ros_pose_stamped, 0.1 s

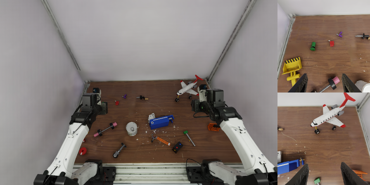R 334 -287 228, 71 2 -71, 2 -100 0, 61. L 332 296 229, 74 3 -67, 1 -100 -3, 60. Camera -110 37 879, 64 3 -77, 1 -100 -4
right_pose: {position: {x: 0.3335, y: -0.2867, z: 0.2280}, orientation: {x: -0.924, y: -0.008, z: -0.383, w: 0.005}}
right_gripper: {position: 0.0611}
left_pose: {position: {x: 0.3319, y: 0.2960, z: 0.2289}, orientation: {x: -0.913, y: 0.001, z: -0.407, w: 0.017}}
left_gripper: {position: 0.0603}

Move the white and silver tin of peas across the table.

right_pose: {position: {x: 0.2798, y: -0.2802, z: 0.2404}, orientation: {x: -0.979, y: -0.004, z: -0.203, w: 0.003}}
right_gripper: {position: 0.0599}
left_pose: {position: {x: 0.2768, y: 0.2842, z: 0.2392}, orientation: {x: -0.978, y: -0.001, z: -0.209, w: 0.004}}
left_gripper: {position: 0.0599}
